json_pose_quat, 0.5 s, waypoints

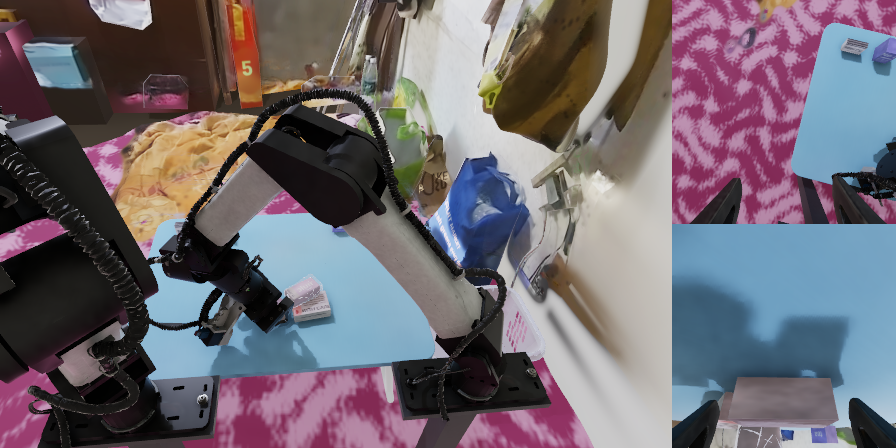R 215 63 24, 25 -34 -91, 79 62 -2, 91. L 197 360 270, 43 11 -90, 25 -97 0, 64. Camera -255 11 649, 74 -10 -67, -10 -99 4
{"right": {"position": [0.215, 0.063, 0.024], "rotation": [0.192, 0.425, 0.879, -0.102], "gripper": 0.091}, "left": {"position": [0.197, 0.360, 0.270], "rotation": [0.030, -0.966, -0.125, -0.224], "gripper": 0.064}}

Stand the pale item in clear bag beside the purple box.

{"right": {"position": [0.216, 0.062, 0.023], "rotation": [0.191, 0.425, 0.879, -0.103], "gripper": 0.050}, "left": {"position": [0.196, 0.361, 0.270], "rotation": [0.029, -0.966, -0.127, -0.222]}}
